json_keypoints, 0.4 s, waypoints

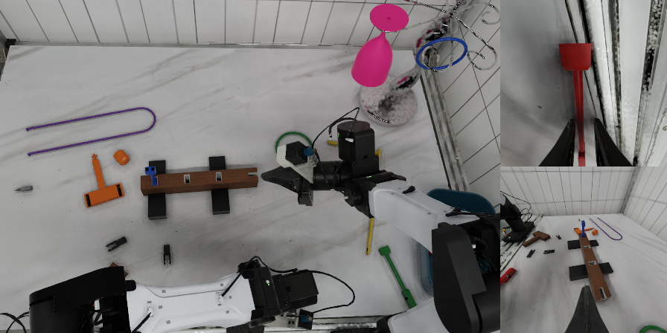R 315 -80 130, 13 94 -32, 99 -13 0, 0. L 73 -39 16, -1 0 -100, -97 23 0, 24. Camera 0 11 849, 42 -7 -90, -3 -100 6
{"right": {"points": [299.4, -192.6, 167.8, 304.9, -78.5, 129.6, 324.7, -81.2, 129.6]}, "left": {"points": [73.4, -38.9, 136.3, 51.2, -34.3, 16.4, 94.3, -44.3, 16.2]}}

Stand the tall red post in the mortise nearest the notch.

{"right": {"points": [299.5, -192.6, 167.6, 304.7, -78.6, 129.5, 324.5, -81.2, 129.4]}, "left": {"points": [74.4, -41.6, 135.1, 53.1, -36.2, 15.2, 95.5, -46.0, 15.1]}}
